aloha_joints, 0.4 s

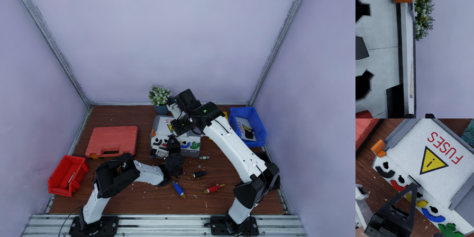R joints 36 97 110 -69 0 0, 329 -64 291, 45 33 -83, 59 -81 0, 32. L joints -61 124 63 60 -69 -90, 365 -31 149, 99 14 0, 0 -1 100, 12. Camera -117 -69 877, 64 1 -77, 0 -100 -1
[-1.067, 2.166, 1.094, 1.052, -1.201, -1.573, 0.13, 0.636, 1.693, 1.924, -1.205, 0.004, -0.001, 0.35]

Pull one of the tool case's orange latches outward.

[-1.140, 2.089, 1.062, 1.002, -1.275, -1.592, 0.12, 0.636, 1.693, 1.924, -1.205, 0.004, -0.001, 0.35]
